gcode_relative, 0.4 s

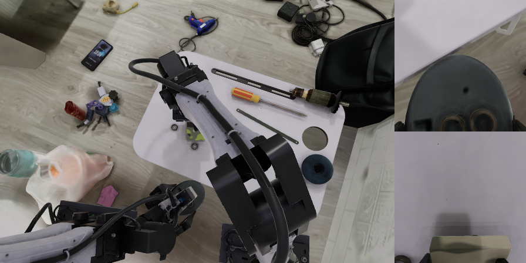R 344 -2 37, 14 1 -99, 13 -99 1, 46. L 99 4 4, 45 -47 -76, -73 -68 -1, 86. Camera 141 -76 667, 23 9 -97, 12 -99 -6

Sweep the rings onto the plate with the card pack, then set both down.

T1 G91 G1 X0.2 Y0.6 Z0.1 A-0.3 B-0.2 C0.0 S2.4
T2 G91 G1 X0.0 Y0.0 Z0.0 A0.0 B0.0 C0.0 S44.8
